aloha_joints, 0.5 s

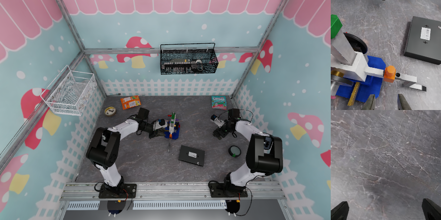R joints -9 93 56 -32 -11 -49, 353 -329 53, 37 13 -92, 65 -75 16, 92. L joints -20 101 62 -24 51 56, 311 54 100, 0 -83 -56, -100 -1 2, 28. Camera -125 46 876, 63 -1 -78, -1 -100 0
[-0.350, 1.761, 1.077, -0.422, 0.894, 0.982, 0.30, -0.158, 1.622, 0.982, -0.561, -0.192, -0.863, 0.99]

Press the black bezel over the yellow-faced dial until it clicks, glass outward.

[-0.350, 1.761, 1.077, -0.422, 0.894, 0.982, 0.30, -0.212, 1.585, 1.017, -0.894, 0.072, -1.134, 1.00]
